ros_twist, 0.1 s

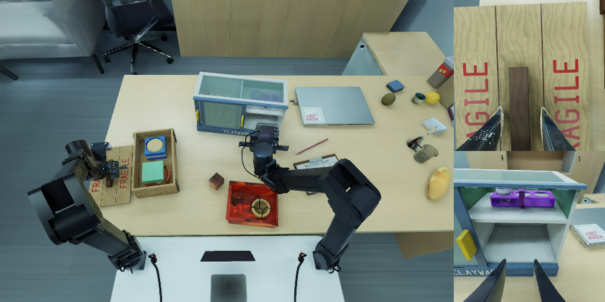R 420 -125 134, 97 -13 -19, -13 -99 1, 30. L 302 454 26, 40 6 -92, 15 -99 0, 39. Camera -113 30 866, 52 -2 -85, 0 -100 2

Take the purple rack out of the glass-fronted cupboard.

right_twist: {linear: {x: 0.028, y: -0.003, z: 0.022}, angular: {x: 0.00, y: 0.00, z: 0.00}}
right_gripper: {position: 0.030}
left_twist: {linear: {x: -0.004, y: -0.004, z: 0.043}, angular: {x: 0.00, y: 0.00, z: 0.00}}
left_gripper: {position: 0.040}
